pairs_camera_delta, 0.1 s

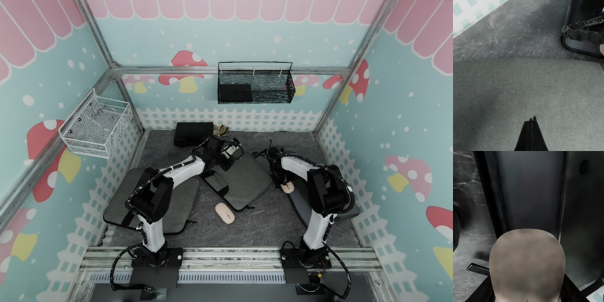R 302 163 962, 39 50 77, 88 -46 -15, 57. L 30 43 932, 57 6 82, 62 62 -48, 0. Camera 896, 2 -63 -78

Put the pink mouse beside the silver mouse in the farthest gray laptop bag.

R: position x=+21 y=-5 z=+14 rotation rx=+0.8 ry=-1.7 rz=-1.2 grip=-5 | L: position x=+0 y=+0 z=+0
